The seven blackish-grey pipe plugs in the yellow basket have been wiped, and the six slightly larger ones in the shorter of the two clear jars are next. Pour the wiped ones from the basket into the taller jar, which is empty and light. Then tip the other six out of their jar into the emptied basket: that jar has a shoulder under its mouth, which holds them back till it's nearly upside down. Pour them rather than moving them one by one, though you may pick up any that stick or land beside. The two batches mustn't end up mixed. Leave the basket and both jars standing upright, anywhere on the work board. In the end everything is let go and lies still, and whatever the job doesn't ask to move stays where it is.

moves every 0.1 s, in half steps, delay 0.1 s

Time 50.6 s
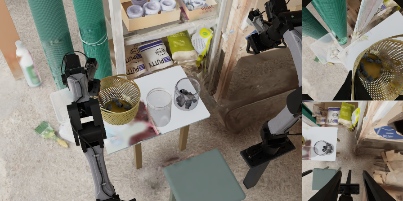C554 R597735485477588543591504540050 L442786471526584547596485475005

hold
hold
hold
L504482489494504499490
L510462478491508496495
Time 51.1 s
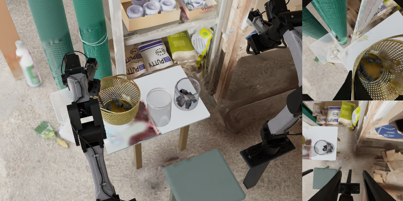C554 R597735484477588542591504540050 L442786471526584547596485475005

L492422486500514500496
L476388499511520504496
L471358525532526516496
L471350537542528524496
L501362537543530529496
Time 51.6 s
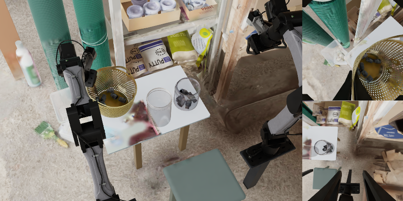C554 R597735484477588542591504540050 L439770474523582553594496466005

L527362538545532533496
L552360536546532537496
L571348544551532540496
L585342547555534543496
L585342545559532544496
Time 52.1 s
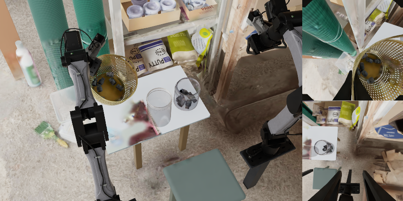C554 R597735484477588542591504540050 L445752481520573565584522450005

L586348543559530544496
L586354539559530544496
L595362536559530544496
L600364533559530544496
L607370526559528542496
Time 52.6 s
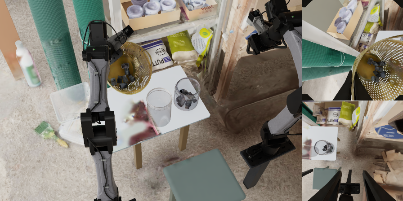C554 R597735484477588543591504540050 L466736488520560577562553442005

L610374519560528540496
L606388512555524535496
L597408506547522529496
L577436502535518521496
L563456500526514513496
